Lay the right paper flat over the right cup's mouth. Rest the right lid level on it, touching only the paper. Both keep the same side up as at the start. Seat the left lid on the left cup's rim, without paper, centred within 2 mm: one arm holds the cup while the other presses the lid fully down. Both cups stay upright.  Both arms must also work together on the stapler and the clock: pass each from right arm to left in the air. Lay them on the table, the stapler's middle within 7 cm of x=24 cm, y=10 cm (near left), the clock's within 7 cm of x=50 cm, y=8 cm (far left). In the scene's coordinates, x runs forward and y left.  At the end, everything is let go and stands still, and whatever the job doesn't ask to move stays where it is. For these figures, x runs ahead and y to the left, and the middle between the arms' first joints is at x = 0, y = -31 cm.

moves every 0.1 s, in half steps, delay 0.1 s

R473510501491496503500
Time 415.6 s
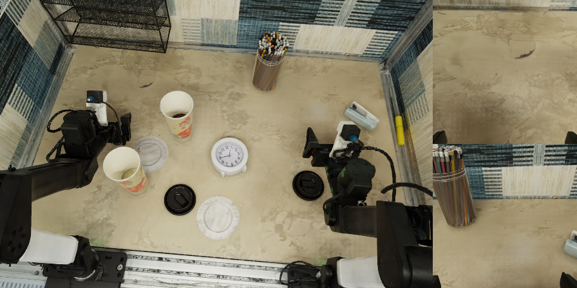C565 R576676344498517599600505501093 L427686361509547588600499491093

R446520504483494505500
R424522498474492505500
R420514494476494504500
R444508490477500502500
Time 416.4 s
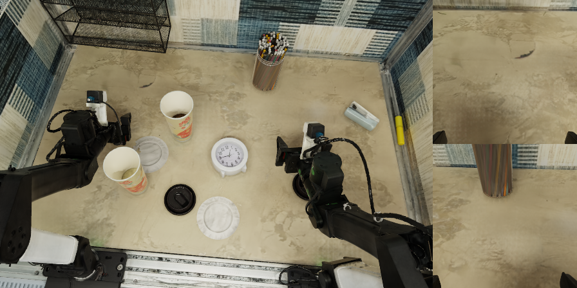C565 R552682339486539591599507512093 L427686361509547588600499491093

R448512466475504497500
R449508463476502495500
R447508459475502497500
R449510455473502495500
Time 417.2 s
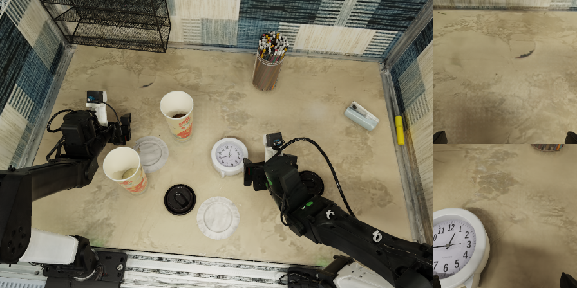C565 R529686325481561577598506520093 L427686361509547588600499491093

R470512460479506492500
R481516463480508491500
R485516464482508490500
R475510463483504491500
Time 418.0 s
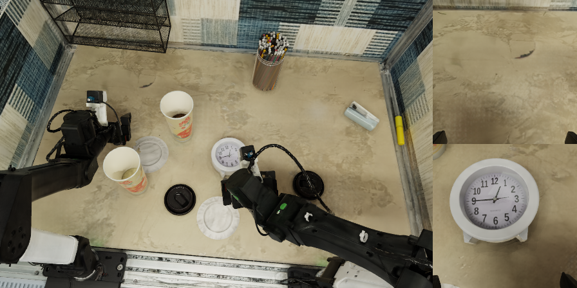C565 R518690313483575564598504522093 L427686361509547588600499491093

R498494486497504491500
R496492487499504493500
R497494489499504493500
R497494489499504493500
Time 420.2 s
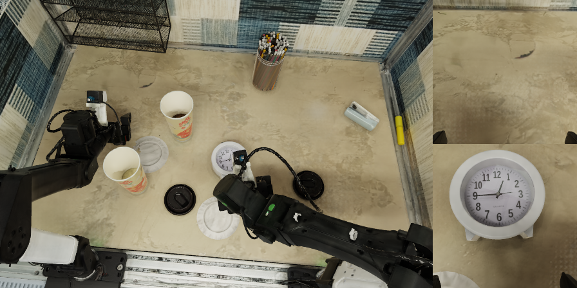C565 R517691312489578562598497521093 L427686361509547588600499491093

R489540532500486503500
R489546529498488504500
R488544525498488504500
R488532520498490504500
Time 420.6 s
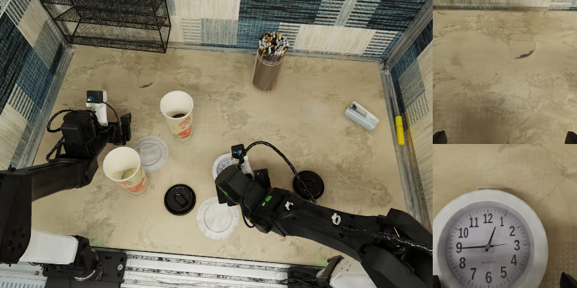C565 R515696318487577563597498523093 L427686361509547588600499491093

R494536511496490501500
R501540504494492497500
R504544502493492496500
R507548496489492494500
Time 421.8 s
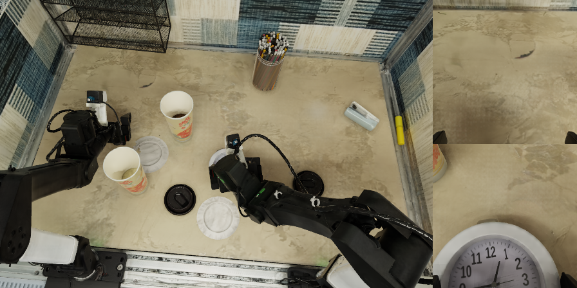C565 R511696327482570569597502523093 L427686361509547588600499491093

R523562464478490485500
R523562464478490485500
R523562464478490485500
R523562464478490485500
R519544474482494490500
R512526483489496494500
R506502489493496496500
R502478493496496498500
R508472470492492497500
R515466449490490496500
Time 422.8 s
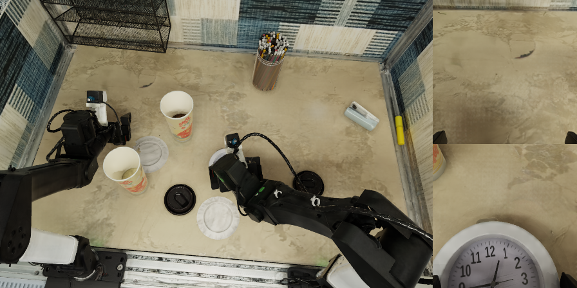C565 R512695326484572568597501523093 L427686361509547588600499491093

R516470430490488496500
R516488418489488497500
R523510426487492495500
R531520434487496493500
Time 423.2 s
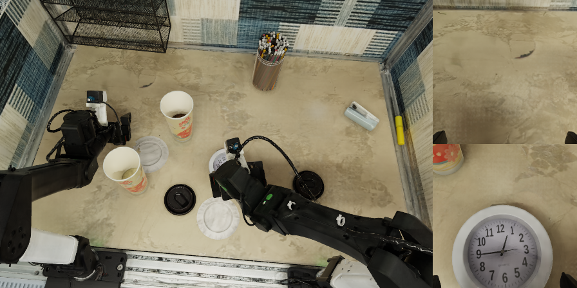C565 R512689317480573565596501529093 L427686361509547588600499491093

R527516447490498493500
R522510454493498496500
R521508461
R520508472
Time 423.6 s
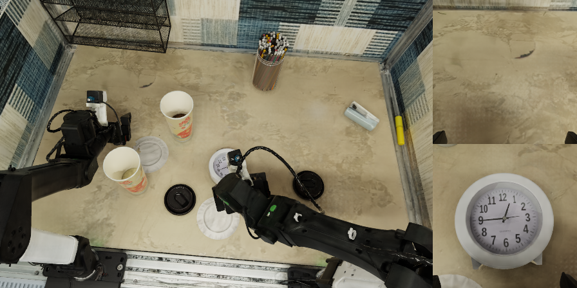C565 R514690310481576562595499530093 L427686361509547588600499491093

R519508476
R517506478497500500500
R518506475
R516504474496498498500
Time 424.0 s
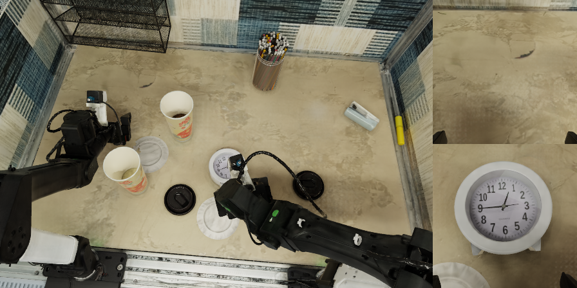C565 R515690307481577561595499530093 L427686361509547588600499491093

R516506474
R516506479
R514508486
R516508490
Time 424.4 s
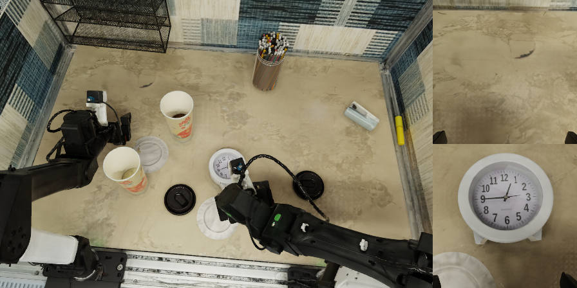C565 R515690305481577560595499531093 L427686361509547588600499491093

R514508492
R513508490
R512506492
R509504495
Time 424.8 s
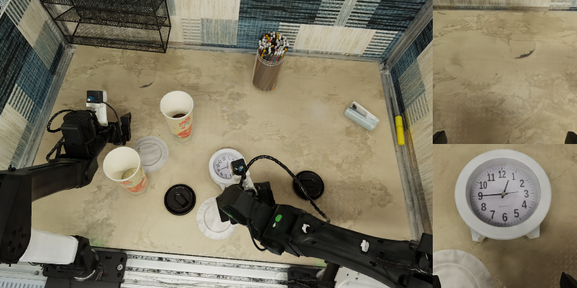C565 R516691304481578560595499531093 L427686361509547588600499491093

R503502497
hold
hold
hold
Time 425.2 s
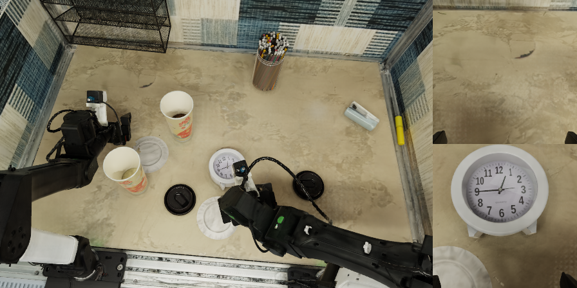C565 R517691304482578560595499531093 L427686361509547588600499491093

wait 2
R498506507501496501500
R498514513500492500500
R495522521500490500500
R489528527499488501500
R484538529499488501500
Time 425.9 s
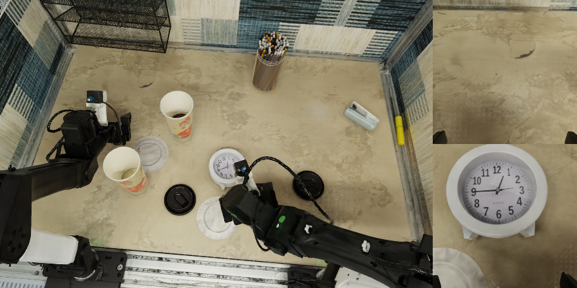C565 R518693306480577560595498533093 L427686361509547588600499491093

R481540529499488501500
R481530524500490503500
R480522522501492504500
R480518519501492504500
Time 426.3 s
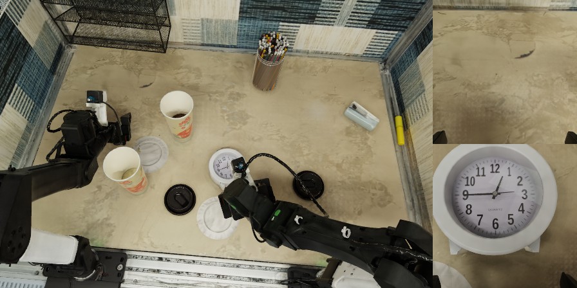C565 R517699309479578559594498535093 L427686361509547588600499491093

R483522519500494503500
R485522517
R487520515
R487518515
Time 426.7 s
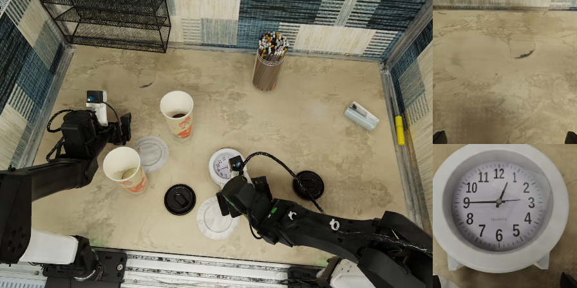C565 R515701311478578559593498536093 L427686361509547588600499491093

R488518517
R490516515
R490510512
R488506508
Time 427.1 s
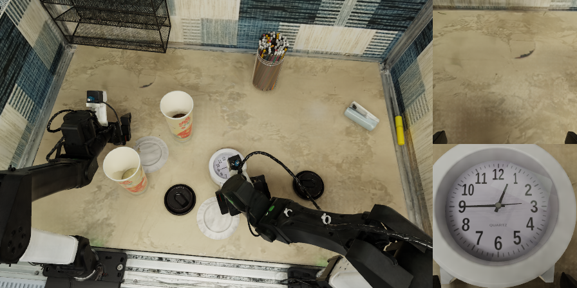C565 R515703313478578559593498536093 L427686361509547588600499491093

R490504507
R491506505
R491506505
R493504504
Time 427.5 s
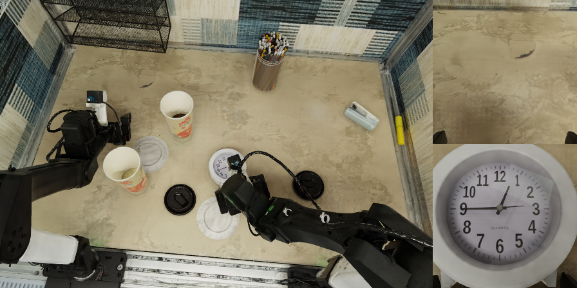C565 R515704313478578559593499537093 L427686361509547588600499491093

R493498504
R494494506
R494494506
R496496504
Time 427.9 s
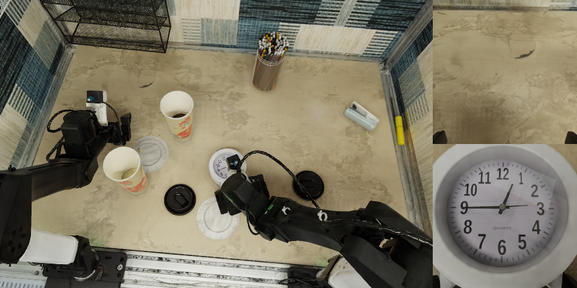C565 R514704313477578558593499538093 L427686361509547588600499491093

hold
hold
hold
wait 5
R500500500500500500464
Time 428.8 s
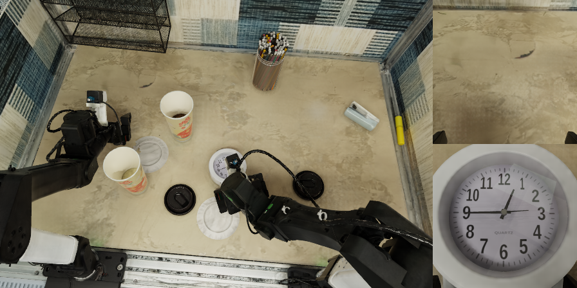C565 R514704314477578559593499538093 L427686361509547588600499491093

R500500500500500500464
R501500501500500500481
R501500499500500500485
R501500499500500500485
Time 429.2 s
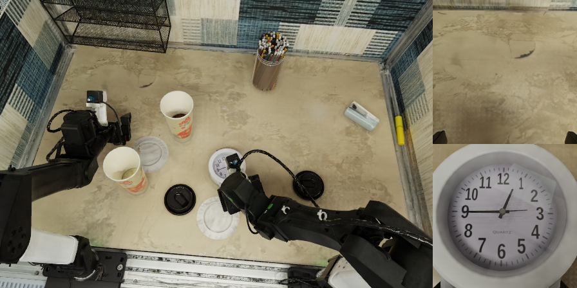C565 R514704314477578559593499538073 L427686361509547588600499491093

R501500499500500500485
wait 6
R501472499 L504476507499500490491
R500446500 L508452514498500483491
R501408513504504504490 L521412516499500470495
R498376532508508512490 L531378518504500463500
R496362556515512522490 L545370504502498459500
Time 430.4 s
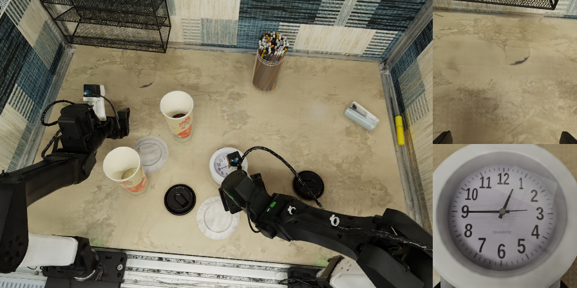C565 R514695314476577559593500537073 L429675363513545588599489491085

R500364572519516526490 L558382491498498458500
R497374578521514530490 L571396479497498459500
R488374578522510534490 L573400475497496459500
R470366581525502540490 L567396472498492460500
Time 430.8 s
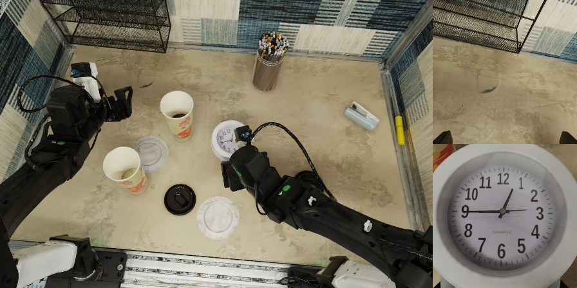C565 R515678326473569567595509529073 L440656362522538590595470489085

R456356584529494545490 L560388473501488460500
R431352588531486547490 L553382472501486460500
R440386565526486536490 L529418481501488472500
R428396563526480533490 L525420479501486472500
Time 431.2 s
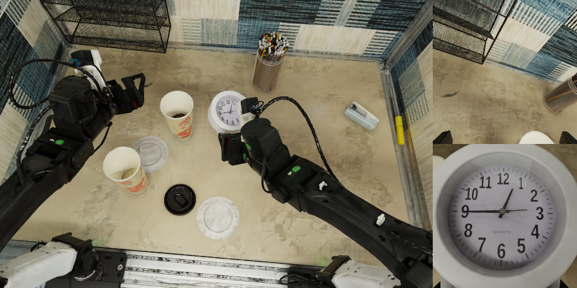C565 R509661338461557573592524531073 L451638358528531591588453489085

R418404562523472533490 L523426475498488472500
R401394573527466537490 L530408471499490470500
R395392570529462539490 L522404471502492473500
R397396557530460537490 L509418472502492476500
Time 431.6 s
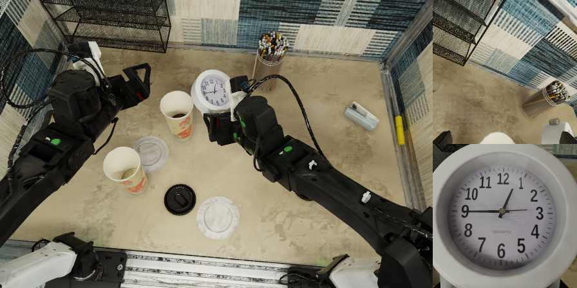C565 R498655347447548570585533542073 L457627355529528592581442492085

R410408542528464532490 L501446477498492483500
R413416539526464530490 L498472483496494490500
R410418539526462530490 L496482490497496494500
R423424535526466527490 L494486494
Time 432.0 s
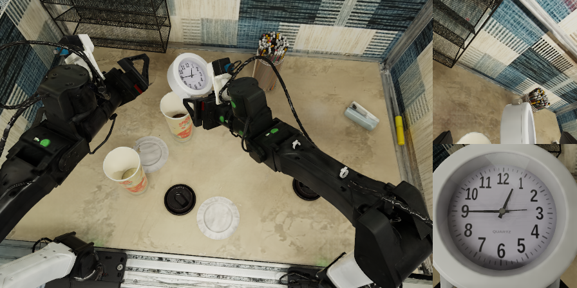C565 R486650354431538562572539557073 L458623353529527592577437495085

R424428534526466527490 L494482494
R430430531526466527490 L496480496
R433428531526466527490 L496478496
R443430527528468526490 L496478496
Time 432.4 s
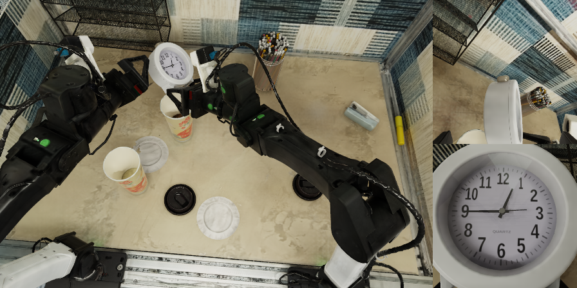C565 R476648359420529552560543568073 L457623353528528592577436496085

R454432522526472522490 L497482497
R461434517526476522490 L497490497
R468436516524480519490
R477442511522484517490
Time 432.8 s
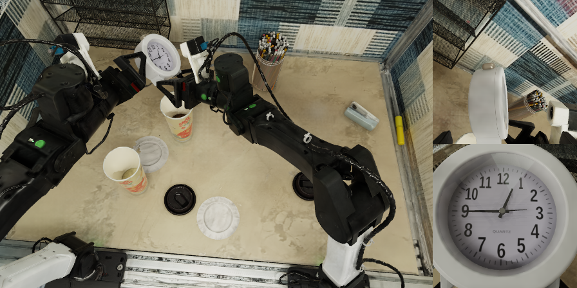C565 R470645362413522545550544575073 L457620352528526592576436495085

R481444512521486516490
R484446512522486515490
R485444517522486515490
R487444515522488515490
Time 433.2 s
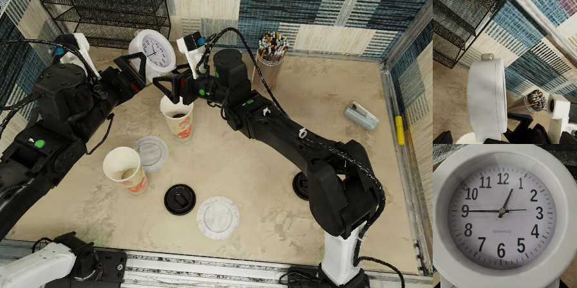C565 R468643364410517541544543579073 L457620352528526592576436495085

R490448512521490513490
R491452505520492512490
R493456504518492510490
R493458504517494509490
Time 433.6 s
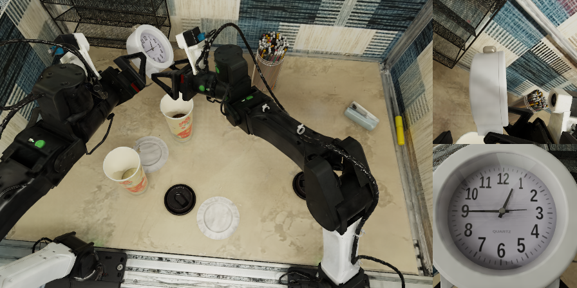C565 R468642365409515539541542581073 L457620352528526592576436495085

R494460506517496509490
R494462506517496509490
R497466503514496509490
R499476501508498506490
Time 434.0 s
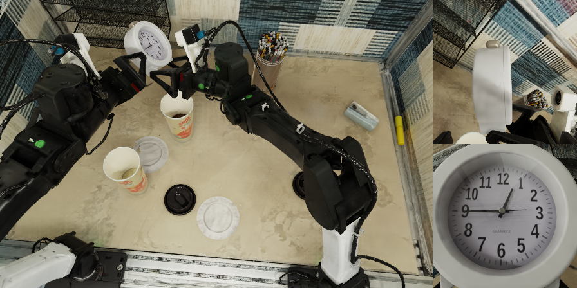C565 R467638365408510538539540583073 L457620352528526592576436495085

R499488501
hold
hold
R500506500
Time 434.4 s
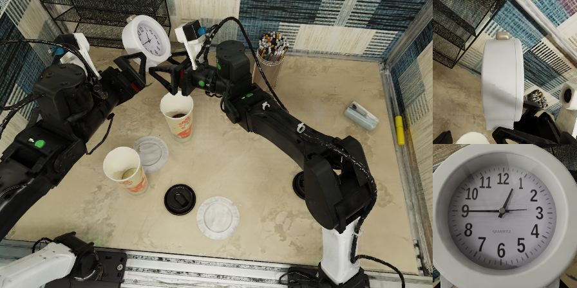C565 R467636365408507538538538585073 L457620352528526592576436495085

R500506500
R500504500
R500504500
R500504500
R500504500
R500504500
R500504500
R500504500
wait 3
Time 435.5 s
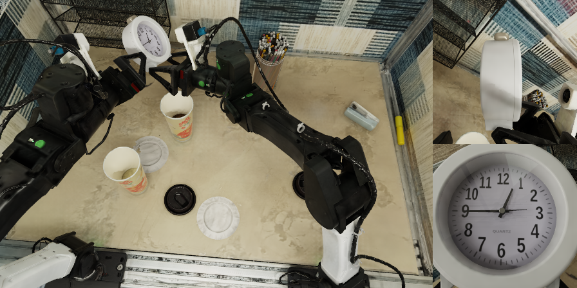C565 R467637365408508538538538584073 L457620352528526592576436495085

hold
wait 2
L505508514
L509516530
L513522546501498501500
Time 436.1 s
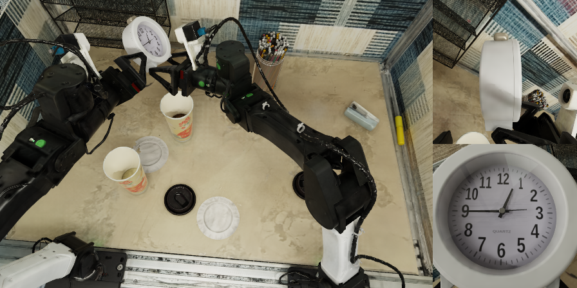C565 R467637365408508538538539584073 L457622353528528592577436496085

L513518551
L510504543507500499500
L506492538509500497500
L505484534510500496500
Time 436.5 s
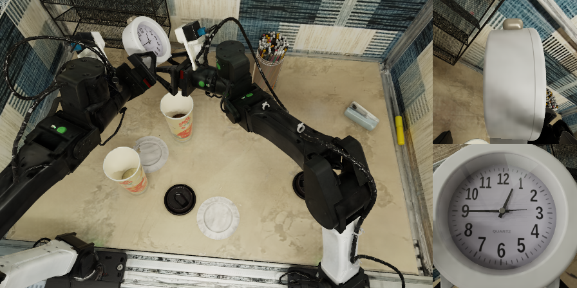C565 R467637365408508538538539584073 L460628360527530591578437498085

L506482533509500497500
L506486527507500499500
L502488520507500499500
L501488516507500499500
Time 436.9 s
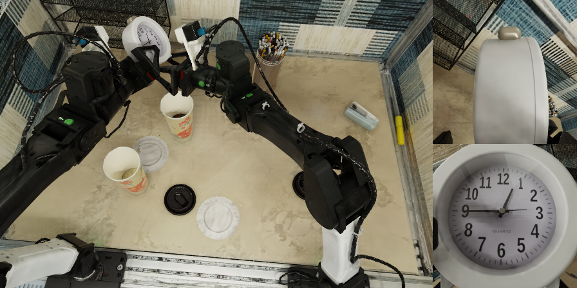C565 R467637365408508538538539584073 L461628364527529592577436497085

L501490518507500499500
L501494521
L502494523
L501492518
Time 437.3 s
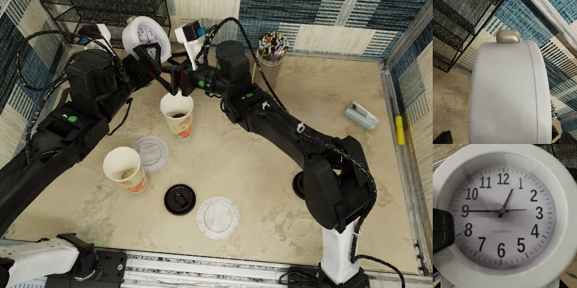C565 R467637365408508538538539584073 L462629366527528592577436497085

L501486513
L498486507
L498486507
L497488506
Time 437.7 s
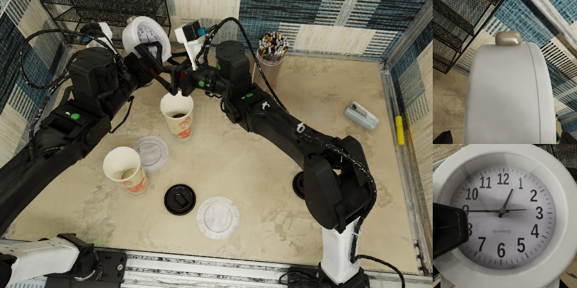C565 R467637365408508538538539584073 L462628367527528592577436496085

L497488506
L497490506
L498494504
hold
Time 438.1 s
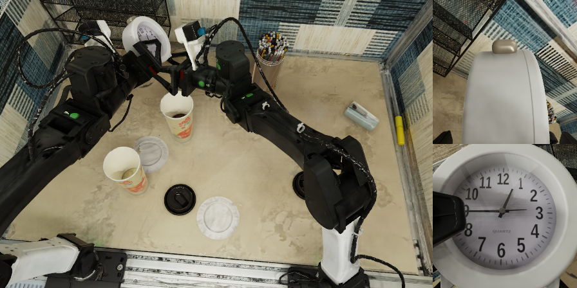C565 R467637365408508538538539584073 L462627368527526593577436495085

hold
hold
hold
L500502500499500501460
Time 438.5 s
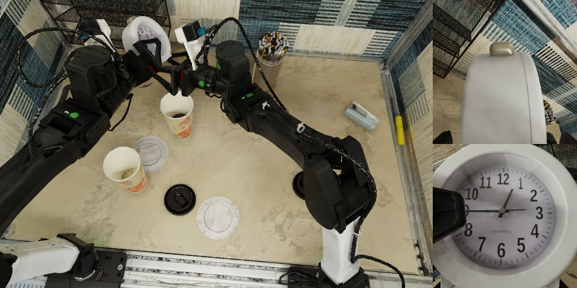C565 R467637365408508538538539584073 L462627368528526593577436495085

L500502500499500501460
L500502500499500501460
L501502499499500501480
L503500497500500500485
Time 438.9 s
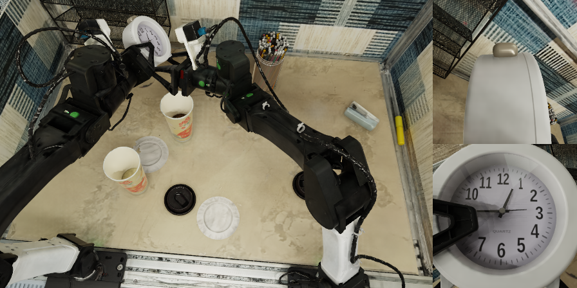C565 R467637366408508538538539584073 L461627368527526593577436495042

L503500497500500500485
L500500497500500500485
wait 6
R500500500501500499521
R500500500501500499521
R500502500500500500516
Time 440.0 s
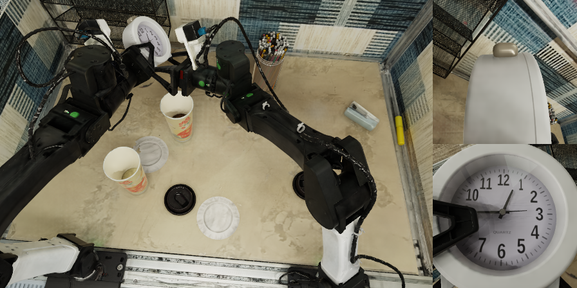C565 R467636366408508538538538584092 L461628368527527592577437496042

R501506499 L500494500
R501508499 L500492500
R501510499 L500492500
R501510499 L500492500
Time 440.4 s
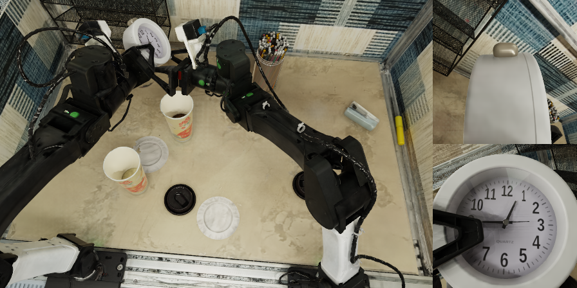C565 R467635366408507538538538584092 L461628368527528592577437496042

R501510499 L500492500
R517508492 L499492501
R534508484 L500492500
R560502473 L500494500
R580478465 L500496500
R590462470508500500500 L486510508496496496490
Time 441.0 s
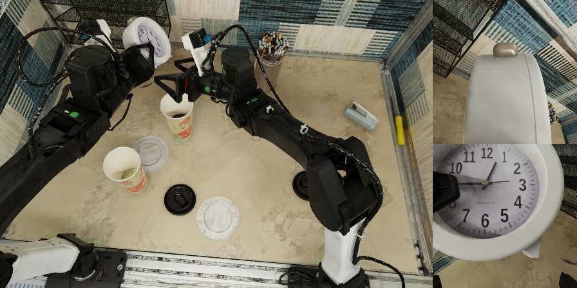C565 R474643364409513539541542581092 L461627368527526593577436495042

R590462475511500497500 L474524516490492490490
R584478481510500493500 L467536523488490487490
R579506491503500486500 L458550526483486483490
R576528496496502479500 L455562529481484480490
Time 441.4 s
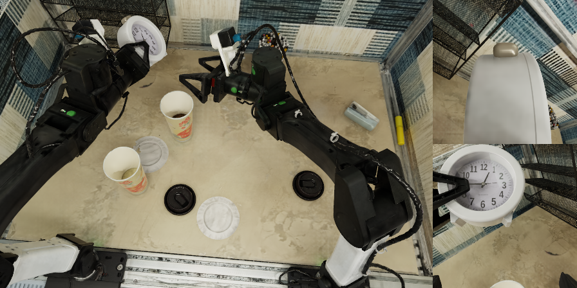C565 R489638363410512543544536582092 L456628370524527593574433500042

R578540503495504474500 L454572530476484478490
R555534494493500479500 L468558525481488483490
R555536494493500479500 L468556522482488481490
R561536494492502477500 L467560520482488478490
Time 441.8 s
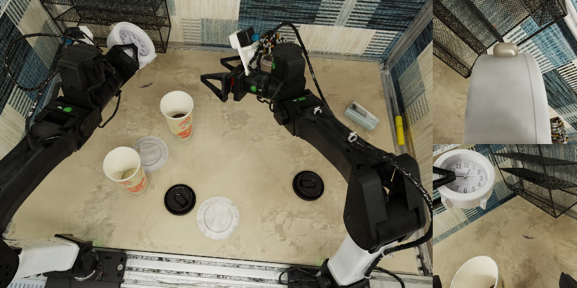C565 R500643367414523547552533579092 L450635373519532593568427511042

R572536497492504474500 L456570523478486477490
R558522494493502481500 L466562519482488481490
R561518494496502482500 L468560516481488480490
R562518496495502480500 L468562516481488477490
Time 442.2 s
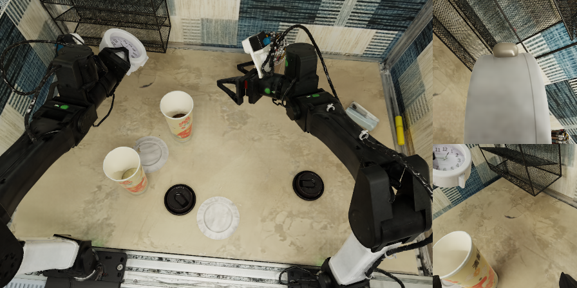C565 R511651369420534549558530575092 L443642376515537592560423521042

R572518497495504477500 L461566520479486475490
R558506497498502483500 L466560516482488481490
R560506496499502482500 L469564513481488480490
R564510497496502479500 L469564513481488477490
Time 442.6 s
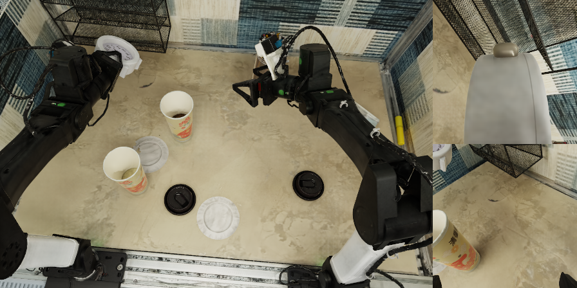C565 R521656370425543550563527573092 L437648378513542590551419530042

R576516499496504476500 L460570516479484475490
R561510500496504482500 L467562512481486480490
R562520496493504479500 L469564511482486478490
R565526496491502479500 L469564511482486476490
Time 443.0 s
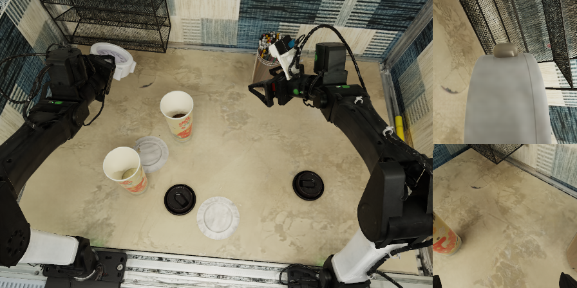C565 R532658371431551552568521570092 L431654380511546588540417538042

R578530498491504476500 L457574513481484474490
R562530499491502481500 L466566508482486478490
R564542494486502480500 L467568506482486478490
R565550493484502477500 L466566508484486477490
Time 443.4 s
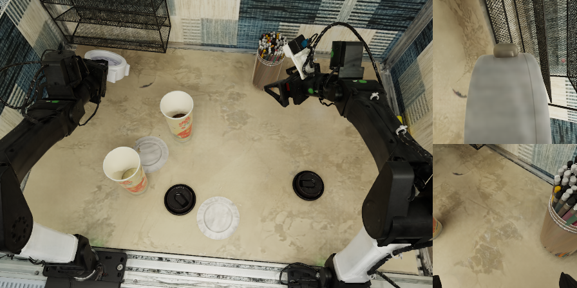C565 R543660372438557554572514568092 L425661381508550586529416546042

R577552493484502474500 L456572512482484473490
R561542492486502480500 L463566508482486478490
R565542490483502480500 L469566505485486478490
R567544489482500478500 L472564505486488480490
